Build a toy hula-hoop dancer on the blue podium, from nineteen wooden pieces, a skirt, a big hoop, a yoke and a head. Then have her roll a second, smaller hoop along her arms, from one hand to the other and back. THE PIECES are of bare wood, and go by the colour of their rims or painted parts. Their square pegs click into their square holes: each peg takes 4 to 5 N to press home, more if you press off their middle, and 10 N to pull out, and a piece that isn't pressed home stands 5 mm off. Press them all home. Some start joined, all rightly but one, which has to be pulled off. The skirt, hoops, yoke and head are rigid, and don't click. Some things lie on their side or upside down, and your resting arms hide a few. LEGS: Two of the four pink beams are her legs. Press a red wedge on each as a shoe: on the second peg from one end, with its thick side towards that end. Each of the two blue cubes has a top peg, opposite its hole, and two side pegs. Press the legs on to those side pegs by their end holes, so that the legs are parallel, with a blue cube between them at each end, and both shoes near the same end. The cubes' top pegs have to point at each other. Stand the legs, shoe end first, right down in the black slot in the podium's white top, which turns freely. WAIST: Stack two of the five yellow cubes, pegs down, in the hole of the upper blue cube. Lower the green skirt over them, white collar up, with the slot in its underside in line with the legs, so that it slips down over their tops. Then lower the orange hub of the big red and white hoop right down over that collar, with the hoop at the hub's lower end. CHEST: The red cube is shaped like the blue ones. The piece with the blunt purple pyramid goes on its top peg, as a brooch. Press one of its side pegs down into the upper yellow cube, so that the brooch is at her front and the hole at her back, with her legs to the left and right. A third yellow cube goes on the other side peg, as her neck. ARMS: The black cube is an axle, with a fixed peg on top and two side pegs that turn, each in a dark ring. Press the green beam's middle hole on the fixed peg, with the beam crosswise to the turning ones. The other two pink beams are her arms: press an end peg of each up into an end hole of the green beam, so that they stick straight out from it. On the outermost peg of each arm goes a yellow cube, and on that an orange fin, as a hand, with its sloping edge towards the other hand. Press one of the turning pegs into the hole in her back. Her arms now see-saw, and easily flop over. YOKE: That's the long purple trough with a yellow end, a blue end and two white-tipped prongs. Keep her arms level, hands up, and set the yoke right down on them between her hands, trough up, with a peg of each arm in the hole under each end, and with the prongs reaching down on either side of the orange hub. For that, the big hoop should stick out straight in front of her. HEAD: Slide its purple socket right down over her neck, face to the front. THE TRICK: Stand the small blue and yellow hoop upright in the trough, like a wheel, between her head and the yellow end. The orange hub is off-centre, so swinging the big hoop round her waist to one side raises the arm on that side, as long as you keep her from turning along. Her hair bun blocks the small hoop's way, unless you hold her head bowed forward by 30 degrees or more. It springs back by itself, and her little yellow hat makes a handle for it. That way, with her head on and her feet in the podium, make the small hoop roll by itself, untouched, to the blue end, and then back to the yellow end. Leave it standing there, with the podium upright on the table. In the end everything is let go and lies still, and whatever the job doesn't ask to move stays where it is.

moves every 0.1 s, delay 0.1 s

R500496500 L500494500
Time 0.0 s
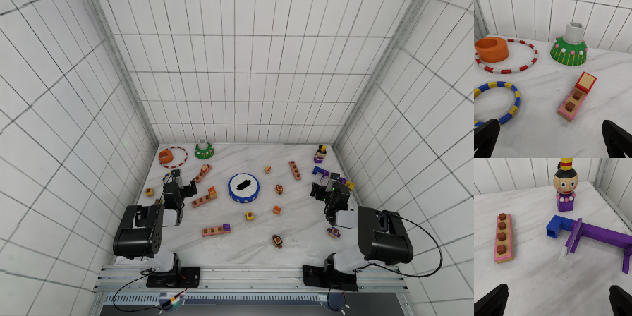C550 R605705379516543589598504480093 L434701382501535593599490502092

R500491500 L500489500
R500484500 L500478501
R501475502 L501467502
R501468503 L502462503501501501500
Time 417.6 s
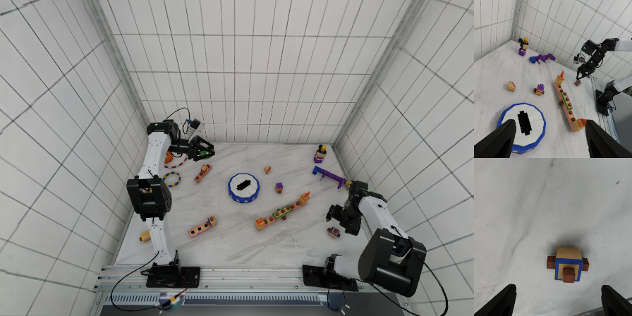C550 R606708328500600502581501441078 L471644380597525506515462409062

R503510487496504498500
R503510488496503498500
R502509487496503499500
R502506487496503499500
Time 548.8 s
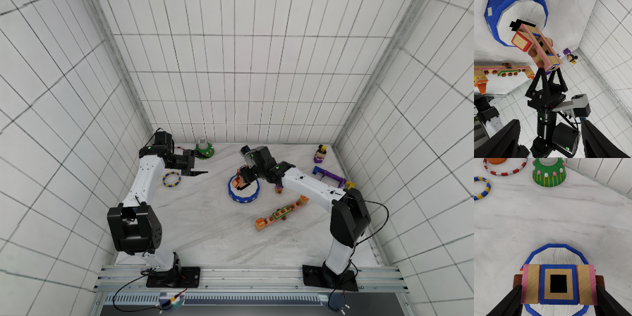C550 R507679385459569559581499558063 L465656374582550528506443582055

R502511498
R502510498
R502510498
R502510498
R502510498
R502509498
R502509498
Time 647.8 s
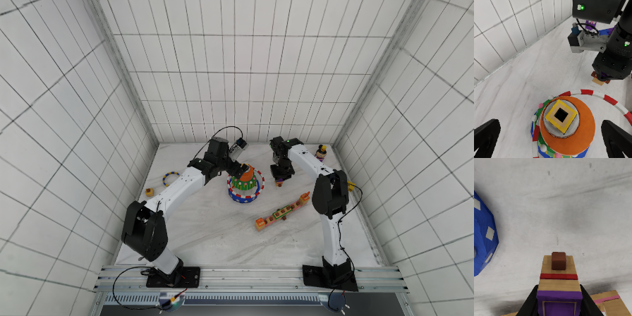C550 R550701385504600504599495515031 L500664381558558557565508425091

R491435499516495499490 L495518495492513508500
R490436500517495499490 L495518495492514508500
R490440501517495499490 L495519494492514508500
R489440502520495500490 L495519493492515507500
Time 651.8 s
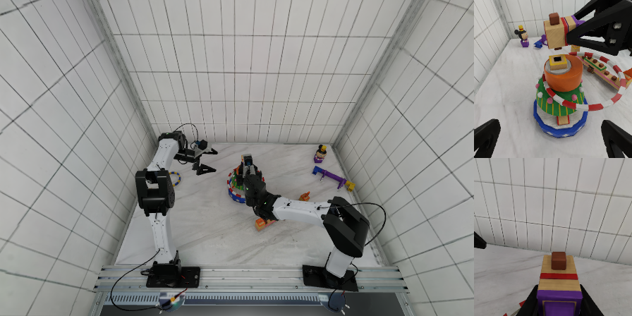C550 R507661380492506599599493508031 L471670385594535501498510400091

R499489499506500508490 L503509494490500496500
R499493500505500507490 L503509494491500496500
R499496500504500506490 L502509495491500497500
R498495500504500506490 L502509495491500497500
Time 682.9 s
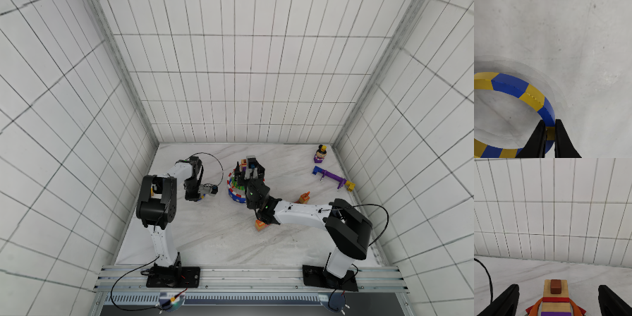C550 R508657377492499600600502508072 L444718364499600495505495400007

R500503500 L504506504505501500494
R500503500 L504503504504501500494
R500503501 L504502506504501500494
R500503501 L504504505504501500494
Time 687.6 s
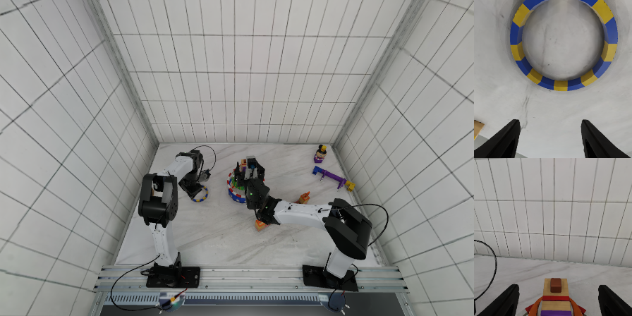C550 R508658377492499600600501508072 L437710368478597495571512431055

L477491505507470513500
L477491505508470513500
L476491506509470513500
L475490505509470513500
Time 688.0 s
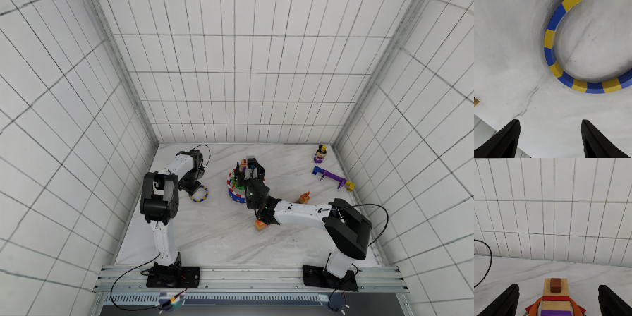C550 R508658377492499600600501508072 L434710369470595493584523452055

L475490505510471514500
L475490505510471514500
L476491505510471514500
L475491505511471515500
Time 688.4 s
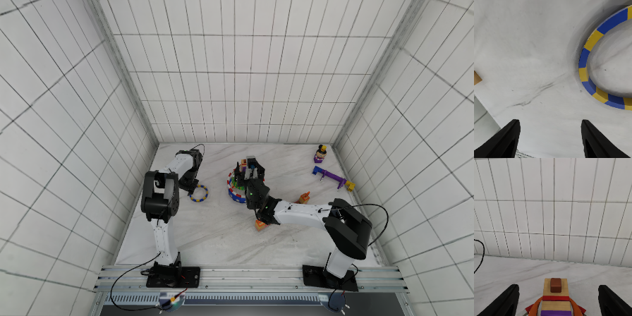C550 R508658377492499600600501508072 L430710371463593492591534476055

L475491505512472515500
L475490504512472515500
L475490505513473515500
L474490505513473516500
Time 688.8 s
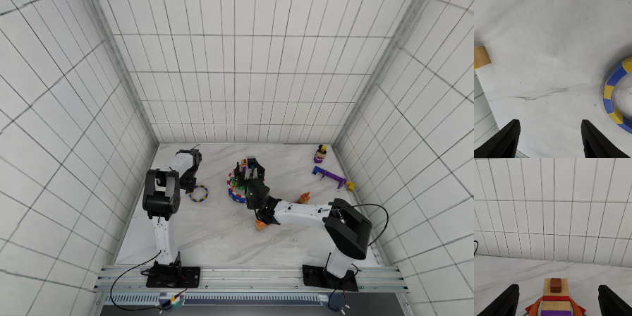C550 R508658377492499600600501508072 L427711372456589490590545502055

L474490504514473516500
L474490505514473516500
L474490505515474517500
L474490505515474517500
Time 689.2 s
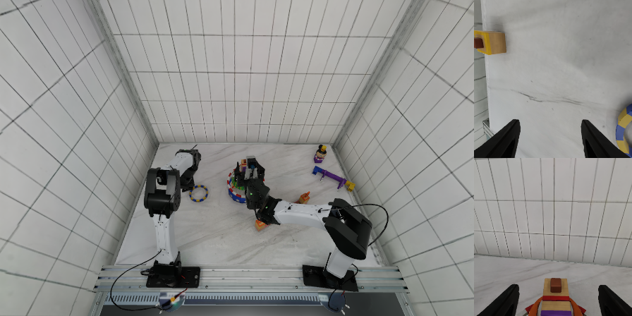C550 R508658377492499600600501508072 L423711374449585489581552527055

L474490504515475517500
L473490504516475517500
L473490504517476517500
L473490504517476518500
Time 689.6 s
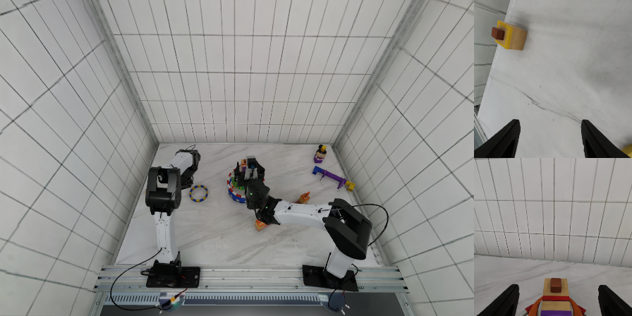C550 R508658377492499600600501508072 L418712376442581488566555551055

L474490505518477518500
L474490505518477518500
L474490504518478518500
L474490505519478518500
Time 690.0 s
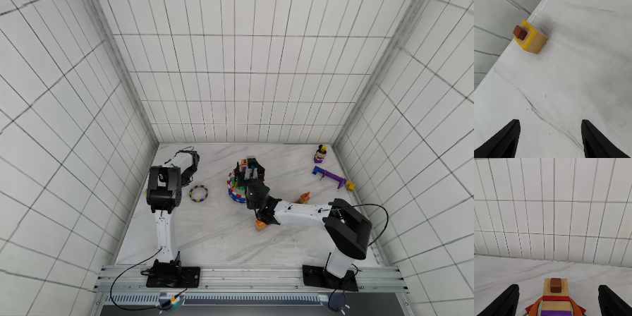C550 R508658377492499600600501508072 L414712377436575486547553571055

L474490505519479519500
L474490505520479519500
L474490505520480519500
L474490504521480519500
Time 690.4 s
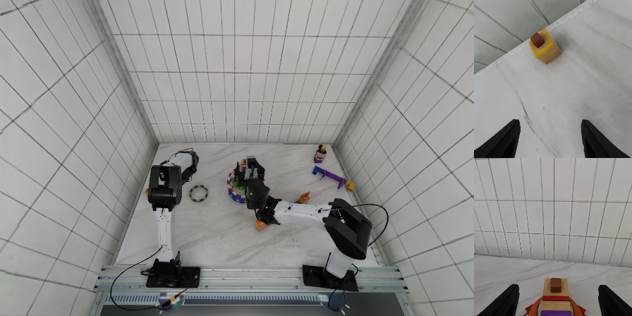C550 R508658377492499600600501508072 L410713379430569485526544586055

L474490505521481519500
L474491505522482519500
L474492506522483519500
L474493507522483519500
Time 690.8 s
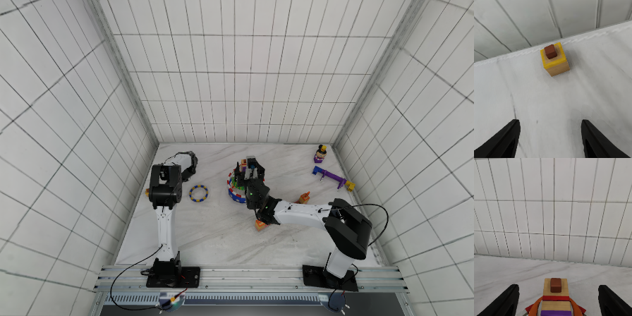C550 R508658377492499600600501508072 L405714380424563484505530595055

L473495506521485518500
L473497506520487517500
L477494504515491514500
L479495501510493511500
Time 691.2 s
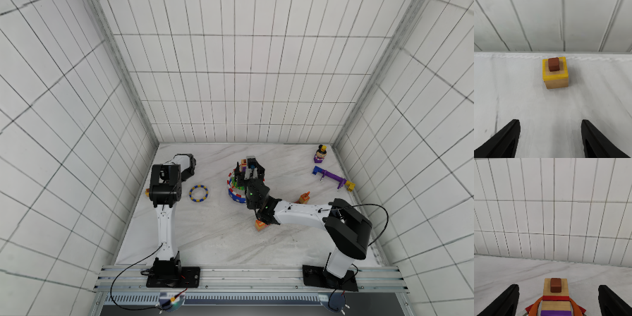C550 R508658377492499600600501508072 L400716381420557484490514599055

L481497499506496509500
L481499497503497508500
L481500496502497508500
L483497497501498507500
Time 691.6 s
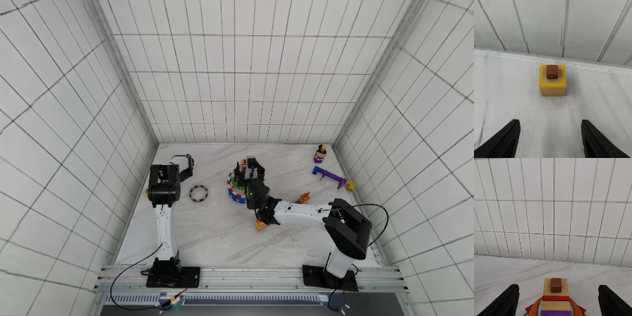C550 R508658377492499600600501508072 L397716382418555485485504599055

L483497497501498507500
L482498496500499507500
L484497496499499506500
L486495496499499506500
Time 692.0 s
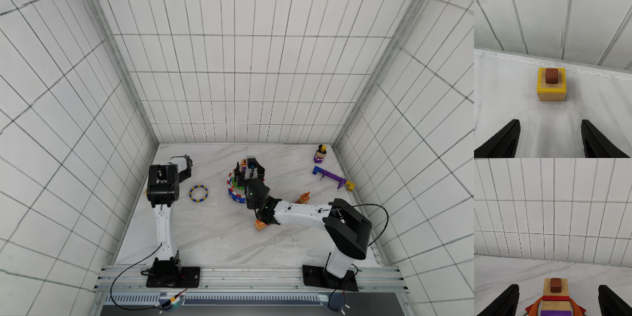C550 R508658377492499600600501508072 L395718382417554485483501598055

L488493498498500506500
L490493497498500506500
L490493497497500505500
L490493496497500505500
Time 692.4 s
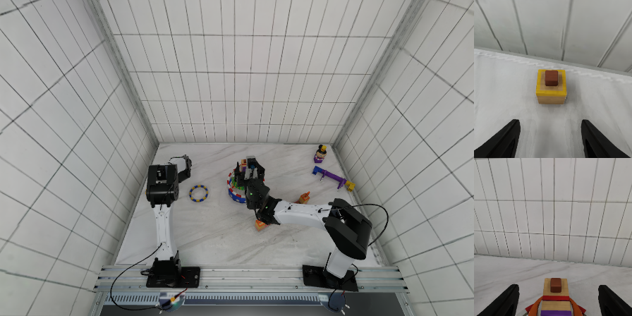C550 R508658377492499600600501508072 L394718382417554485482499598055

L490493496497500505500
L490493496497500505500
L490493496497500505500
L490493496497500505500
L491494496497500505500
L494495497497500504500
L497497498497500502500
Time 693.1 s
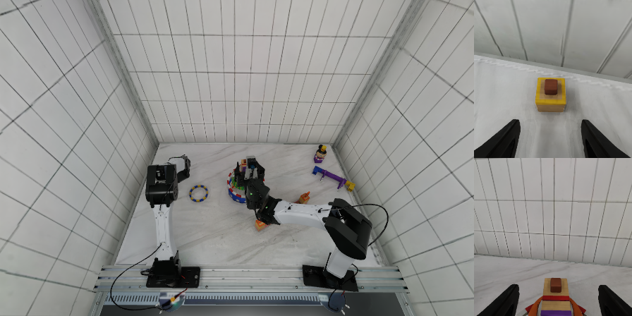C550 R508658377492499600600501508072 L392717382416551485482499598055

L499499498
hold
hold
L500498500
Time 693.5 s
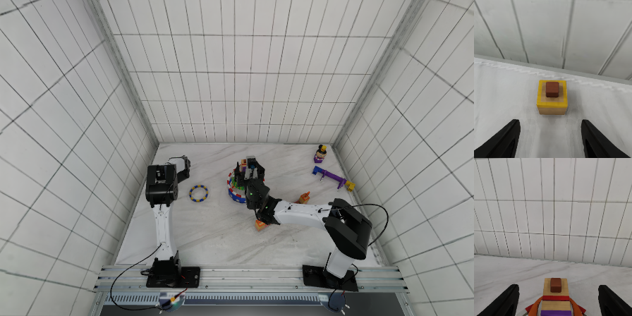C550 R508658377492499600600501508072 L391717381415550484482500598055

L500498500
L500498500
L500497501
L500497501
